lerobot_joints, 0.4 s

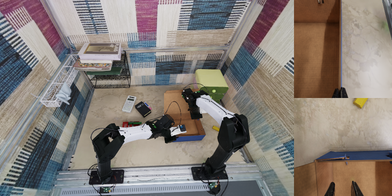R joints 16 100 81 -72 23 109, 322 -287 129, 8 -38 -92, -99 3 -10, 24. L joints -59 106 68 -11 20 23, 196 -133 95, 1 -71 -71, -100 -2 1, 2. Camera -109 46 883, 63 0 -78, -3 -100 -3
{"right_j1.pos": 15.6, "right_j2.pos": 99.6, "right_j3.pos": 81.5, "right_j4.pos": -72.0, "right_j5.pos": 22.8, "right_j6.pos": 108.6, "right_grip.pos": 25, "left_j1.pos": -58.7, "left_j2.pos": 106.4, "left_j3.pos": 68.3, "left_j4.pos": -10.7, "left_j5.pos": 20.1, "left_j6.pos": 22.5, "left_grip.pos": 3}

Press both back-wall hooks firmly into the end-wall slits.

{"right_j1.pos": 15.9, "right_j2.pos": 99.4, "right_j3.pos": 83.1, "right_j4.pos": -75.2, "right_j5.pos": 22.0, "right_j6.pos": 101.0, "right_grip.pos": 26, "left_j1.pos": -58.7, "left_j2.pos": 106.3, "left_j3.pos": 68.3, "left_j4.pos": -10.8, "left_j5.pos": 20.1, "left_j6.pos": 22.7, "left_grip.pos": 0}
